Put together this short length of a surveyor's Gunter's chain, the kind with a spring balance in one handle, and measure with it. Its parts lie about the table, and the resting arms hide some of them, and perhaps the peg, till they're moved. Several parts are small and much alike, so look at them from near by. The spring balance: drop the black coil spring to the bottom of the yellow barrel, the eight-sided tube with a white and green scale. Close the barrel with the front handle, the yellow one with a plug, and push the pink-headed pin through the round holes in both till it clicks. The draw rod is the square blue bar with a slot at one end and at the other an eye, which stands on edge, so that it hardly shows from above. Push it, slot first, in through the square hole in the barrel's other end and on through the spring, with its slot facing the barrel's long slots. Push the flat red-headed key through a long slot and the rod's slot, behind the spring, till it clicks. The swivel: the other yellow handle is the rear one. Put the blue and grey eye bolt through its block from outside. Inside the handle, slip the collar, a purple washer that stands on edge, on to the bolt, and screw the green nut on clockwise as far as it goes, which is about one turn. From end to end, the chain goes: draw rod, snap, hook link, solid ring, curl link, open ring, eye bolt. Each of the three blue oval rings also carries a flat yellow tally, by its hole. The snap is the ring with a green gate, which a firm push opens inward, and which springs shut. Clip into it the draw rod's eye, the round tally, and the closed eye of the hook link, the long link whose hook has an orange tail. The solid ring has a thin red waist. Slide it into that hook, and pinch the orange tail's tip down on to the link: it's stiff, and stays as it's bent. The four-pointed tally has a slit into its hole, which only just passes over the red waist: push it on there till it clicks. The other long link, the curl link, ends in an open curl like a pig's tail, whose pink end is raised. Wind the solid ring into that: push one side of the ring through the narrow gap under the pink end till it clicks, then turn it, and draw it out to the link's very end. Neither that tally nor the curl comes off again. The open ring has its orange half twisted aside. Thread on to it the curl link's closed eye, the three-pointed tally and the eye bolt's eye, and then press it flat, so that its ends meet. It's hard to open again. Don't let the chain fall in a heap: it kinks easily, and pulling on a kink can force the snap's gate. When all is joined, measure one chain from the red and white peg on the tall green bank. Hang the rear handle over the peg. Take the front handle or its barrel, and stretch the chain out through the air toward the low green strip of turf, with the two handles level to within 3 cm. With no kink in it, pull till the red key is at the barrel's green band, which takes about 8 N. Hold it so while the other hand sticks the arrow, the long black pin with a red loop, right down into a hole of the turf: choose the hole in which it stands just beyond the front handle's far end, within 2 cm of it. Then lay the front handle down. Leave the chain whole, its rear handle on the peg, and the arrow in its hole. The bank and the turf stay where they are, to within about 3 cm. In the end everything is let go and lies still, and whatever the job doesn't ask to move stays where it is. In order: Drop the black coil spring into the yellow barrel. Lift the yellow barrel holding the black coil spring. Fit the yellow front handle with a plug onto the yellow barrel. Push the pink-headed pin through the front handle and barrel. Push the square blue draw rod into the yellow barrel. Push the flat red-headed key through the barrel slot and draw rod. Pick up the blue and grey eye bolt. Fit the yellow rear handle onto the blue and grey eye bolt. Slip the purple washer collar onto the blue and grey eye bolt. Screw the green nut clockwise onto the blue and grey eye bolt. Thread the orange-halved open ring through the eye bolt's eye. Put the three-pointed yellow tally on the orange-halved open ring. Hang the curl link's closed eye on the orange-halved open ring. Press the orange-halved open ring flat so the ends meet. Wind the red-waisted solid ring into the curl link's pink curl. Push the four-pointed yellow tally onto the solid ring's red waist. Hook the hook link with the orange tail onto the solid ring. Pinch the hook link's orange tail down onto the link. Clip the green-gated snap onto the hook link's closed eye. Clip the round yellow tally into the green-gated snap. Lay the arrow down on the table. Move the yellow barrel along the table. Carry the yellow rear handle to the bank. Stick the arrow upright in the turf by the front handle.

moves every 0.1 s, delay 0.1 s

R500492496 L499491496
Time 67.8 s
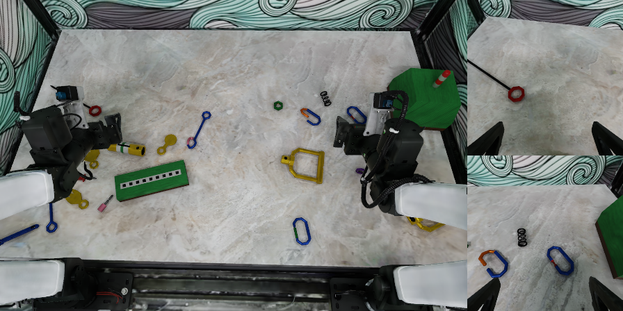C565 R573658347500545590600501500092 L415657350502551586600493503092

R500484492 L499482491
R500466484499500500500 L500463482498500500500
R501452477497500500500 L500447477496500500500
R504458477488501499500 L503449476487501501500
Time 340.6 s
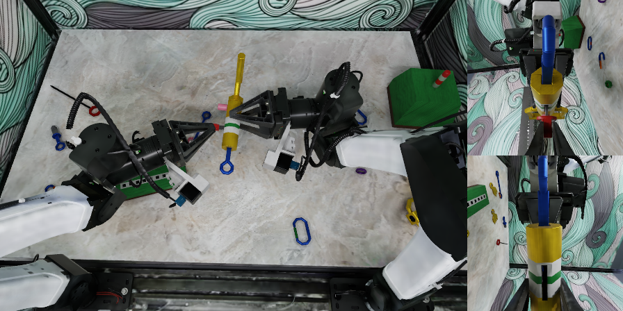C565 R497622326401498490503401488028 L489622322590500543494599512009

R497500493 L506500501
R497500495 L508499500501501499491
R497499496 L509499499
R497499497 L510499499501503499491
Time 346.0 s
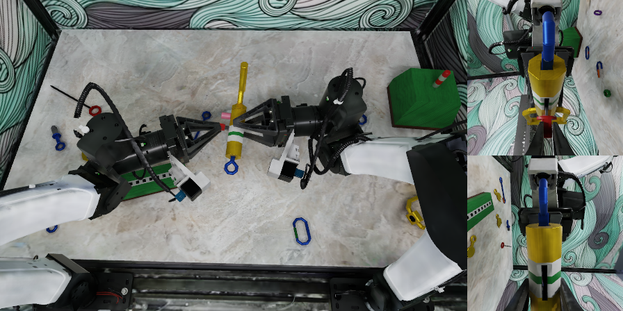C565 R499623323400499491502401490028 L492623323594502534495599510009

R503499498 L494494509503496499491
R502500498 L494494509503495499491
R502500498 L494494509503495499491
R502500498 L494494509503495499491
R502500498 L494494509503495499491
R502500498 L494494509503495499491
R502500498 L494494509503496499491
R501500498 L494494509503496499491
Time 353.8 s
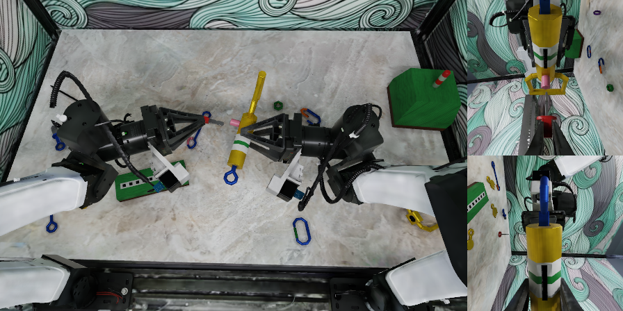C565 R502622318400495508504401489028 L484621324597501526496599512009

R500503506498503500490 L504504492499504501491
R500503506498503500490 L505504494
R500502505 L506504496
R500502505 L507505497
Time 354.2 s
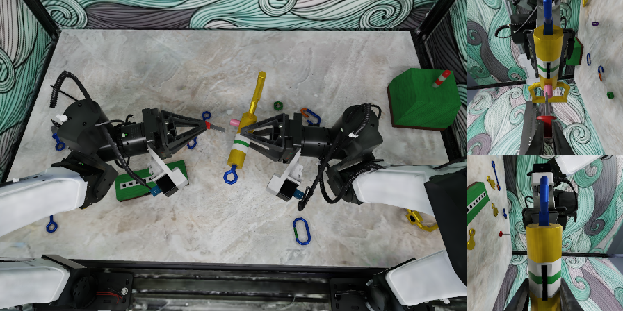C565 R502622318400496508504401490028 L486620321598500521497599513009

R500502505 L507506499
R500502504 L504506501
R500502504 L501506503499497501491
R500502504 L499506504499497501491
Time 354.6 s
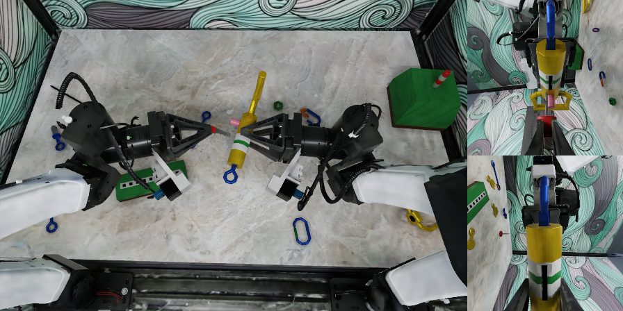C565 R502622318400496509504401490028 L488620320598500520497599513009

R500502504 L499506504499497501491
R500502504 L499506504499497501491
R500503504 L499506504499497501491
R500502503 L499506504498497501491
R500502502 L499506504498497501491
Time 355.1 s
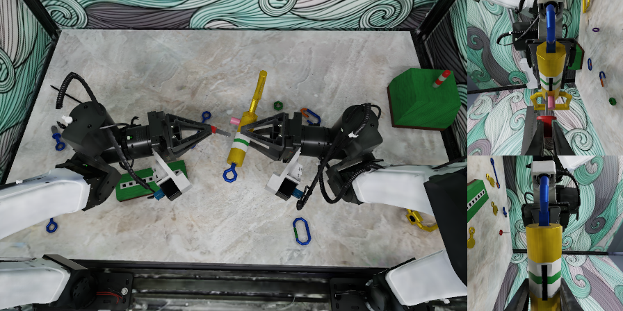C565 R502623319401496510503401491028 L488620320598500520497599513009

L499506504499497501491
L499506503
L499506503
L500506502
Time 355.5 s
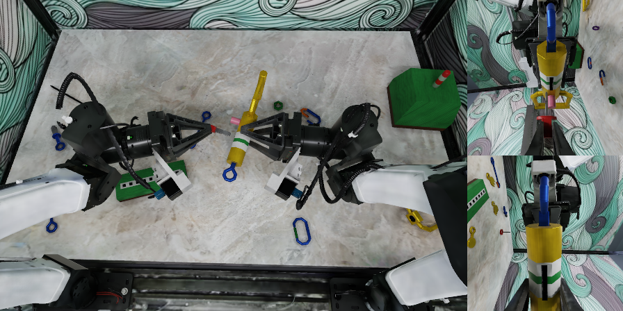C565 R502623319401496510503400491028 L487621321598501521497599513009

L500505503
L500505502
L499505503
L499505503
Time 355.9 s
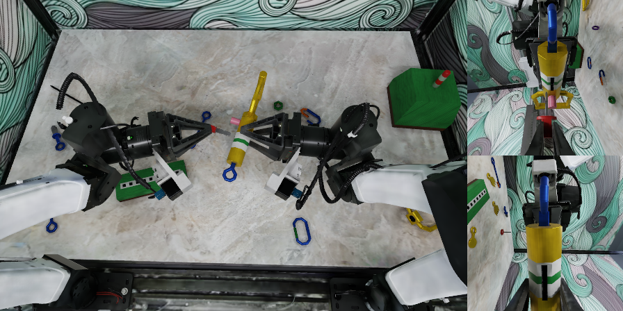C565 R502623319401496510503400491028 L487621321598501521497599513009

L499505502
L499505502
L499505502
L499505503
L499505502
L500504502
L500504502
L500504502
L500504502
L500503502
L500504502
L500504502
L500504502
L500504502
L500504502
L500503502
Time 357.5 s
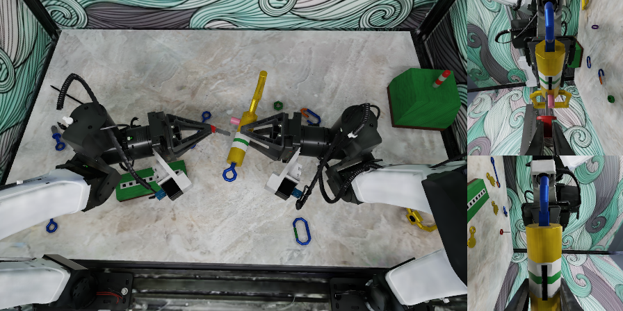C565 R502623319401496510503401491028 L487621321598501522496599513009

L500503501
L500503501
L500503501
L502504501
L504506501498499501491
L505507501
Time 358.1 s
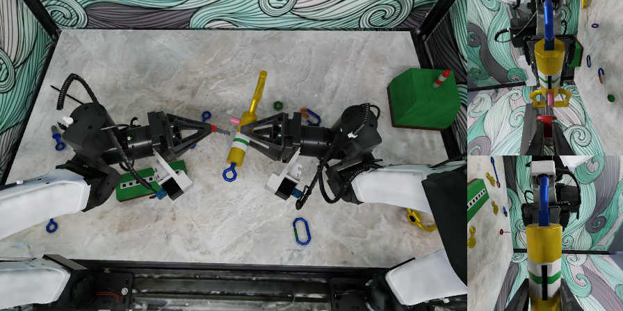C565 R502623319401496510503401491028 L488621321597501522496599513009

L505507501497499501491
L503506502
L502505502
L501504502
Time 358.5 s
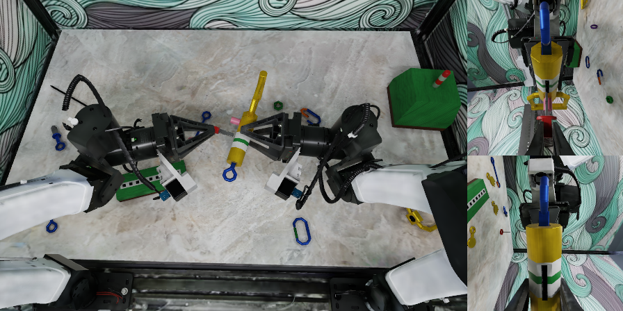C565 R502623319401496510503401491028 L489622321597502523495599512009

L501505502
L501504501
L501504501
L501503501
L500503501
L500503501
L500503501
L500503501
L500503501
L500502501
